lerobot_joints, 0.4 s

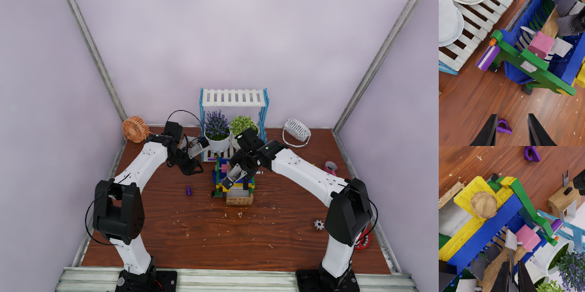R joints 38 107 93 -46 -6 -103, 358 -1 164, 33 39 -86, 51 69 51, 11. L joints -11 101 85 -54 30 40, 371 140 154, 17 -54 -82, -85 -50 16, 34. Camera -115 58 882, 64 0 -77, 0 -100 0
{"right_j1.pos": 37.6, "right_j2.pos": 106.5, "right_j3.pos": 93.1, "right_j4.pos": -46.3, "right_j5.pos": -6.2, "right_j6.pos": -103.0, "right_grip.pos": 12, "left_j1.pos": -11.2, "left_j2.pos": 101.4, "left_j3.pos": 84.6, "left_j4.pos": -53.8, "left_j5.pos": 29.9, "left_j6.pos": 39.6, "left_grip.pos": 37}

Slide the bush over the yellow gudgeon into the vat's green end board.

{"right_j1.pos": 36.8, "right_j2.pos": 103.7, "right_j3.pos": 93.8, "right_j4.pos": -49.9, "right_j5.pos": -6.3, "right_j6.pos": -102.3, "right_grip.pos": 11, "left_j1.pos": -11.2, "left_j2.pos": 101.4, "left_j3.pos": 84.6, "left_j4.pos": -53.8, "left_j5.pos": 29.9, "left_j6.pos": 39.6, "left_grip.pos": 37}
